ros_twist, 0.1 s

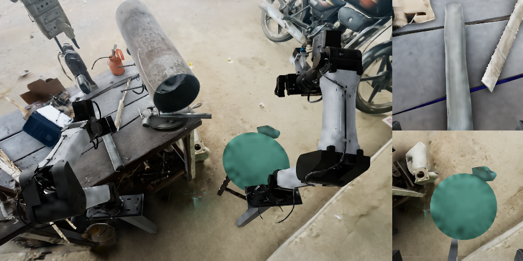R 274 -354 301, 45 2 -89, -1 -100 -3, 95. L 300 383 105, 54 23 -81, 38 -92 0, 95. Camera -194 -8 848, 52 -2 -85, -7 -100 -2

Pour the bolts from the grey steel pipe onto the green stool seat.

right_twist: {linear: {x: 0.000, y: 0.000, z: 0.000}, angular: {x: 0.00, y: 0.00, z: 0.00}}
right_gripper: {position: 0.095}
left_twist: {linear: {x: 0.002, y: 0.005, z: -0.033}, angular: {x: 0.02, y: -0.01, z: 0.05}}
left_gripper: {position: 0.095}
